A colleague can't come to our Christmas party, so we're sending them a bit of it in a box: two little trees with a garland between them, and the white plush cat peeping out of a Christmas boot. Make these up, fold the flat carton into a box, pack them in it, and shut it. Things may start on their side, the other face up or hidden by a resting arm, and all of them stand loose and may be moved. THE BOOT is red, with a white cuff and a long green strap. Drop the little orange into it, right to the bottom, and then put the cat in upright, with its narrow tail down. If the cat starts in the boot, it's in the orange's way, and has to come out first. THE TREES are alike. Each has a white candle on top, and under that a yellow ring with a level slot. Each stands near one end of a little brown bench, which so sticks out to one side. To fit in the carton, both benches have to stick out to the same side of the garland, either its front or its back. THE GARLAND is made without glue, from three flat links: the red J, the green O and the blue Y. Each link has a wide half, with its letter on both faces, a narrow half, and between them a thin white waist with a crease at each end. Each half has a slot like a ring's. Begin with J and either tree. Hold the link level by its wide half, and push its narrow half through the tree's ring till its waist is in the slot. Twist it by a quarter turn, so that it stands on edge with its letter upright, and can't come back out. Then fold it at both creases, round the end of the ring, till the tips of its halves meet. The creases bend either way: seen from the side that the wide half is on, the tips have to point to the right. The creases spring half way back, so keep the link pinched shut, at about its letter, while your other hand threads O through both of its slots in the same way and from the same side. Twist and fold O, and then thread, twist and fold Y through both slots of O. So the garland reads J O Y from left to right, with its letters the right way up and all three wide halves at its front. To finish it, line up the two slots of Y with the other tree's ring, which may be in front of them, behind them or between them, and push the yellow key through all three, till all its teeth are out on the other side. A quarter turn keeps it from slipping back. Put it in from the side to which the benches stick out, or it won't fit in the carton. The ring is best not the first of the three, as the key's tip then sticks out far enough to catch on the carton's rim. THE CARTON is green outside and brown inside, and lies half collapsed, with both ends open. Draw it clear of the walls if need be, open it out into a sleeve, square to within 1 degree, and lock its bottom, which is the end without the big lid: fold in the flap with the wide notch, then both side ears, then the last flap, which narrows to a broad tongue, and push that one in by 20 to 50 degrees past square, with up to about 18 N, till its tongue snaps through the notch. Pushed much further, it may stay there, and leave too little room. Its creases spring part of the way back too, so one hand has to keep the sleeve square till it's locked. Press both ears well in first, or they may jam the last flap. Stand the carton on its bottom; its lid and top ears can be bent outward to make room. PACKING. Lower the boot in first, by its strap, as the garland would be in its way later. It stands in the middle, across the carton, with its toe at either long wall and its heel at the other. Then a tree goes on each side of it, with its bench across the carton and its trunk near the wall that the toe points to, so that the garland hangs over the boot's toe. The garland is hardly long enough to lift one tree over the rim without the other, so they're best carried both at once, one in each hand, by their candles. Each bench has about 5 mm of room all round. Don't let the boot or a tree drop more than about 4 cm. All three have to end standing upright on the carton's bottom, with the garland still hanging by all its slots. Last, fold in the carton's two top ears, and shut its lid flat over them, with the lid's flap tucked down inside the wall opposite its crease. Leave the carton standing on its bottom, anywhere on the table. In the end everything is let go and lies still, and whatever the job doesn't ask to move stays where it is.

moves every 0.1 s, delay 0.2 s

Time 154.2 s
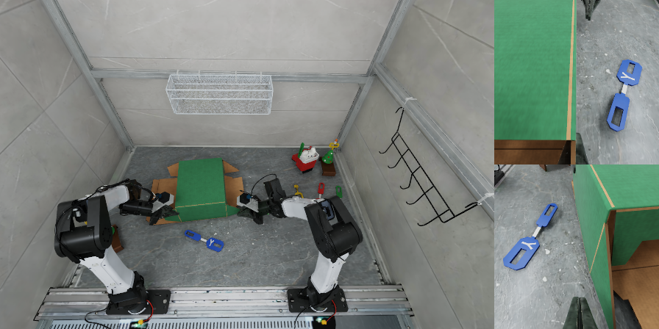C550 R497710348414552499499501600000 L439703347584552511513500401002

R504513514502504496500 L500508502
R505511523501503497500 L500508502
R504510530501503498500 L500508502
R503509534501503498500 L500508502
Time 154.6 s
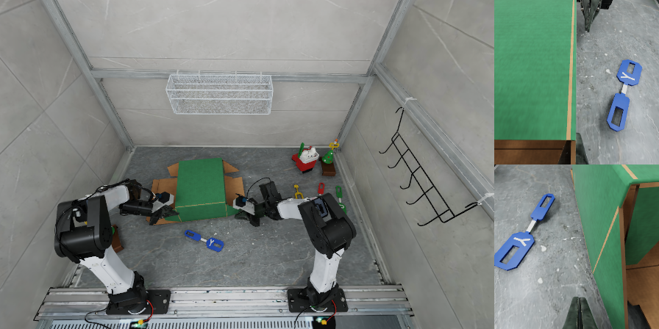C550 R496712349415553500500501600000 L439703347584552511513500401002

R500508530500502500500 L500508502
R495508528500501501500 L500508502
R490507527501501502500 L500508502
R486506526501502503500 L500508502
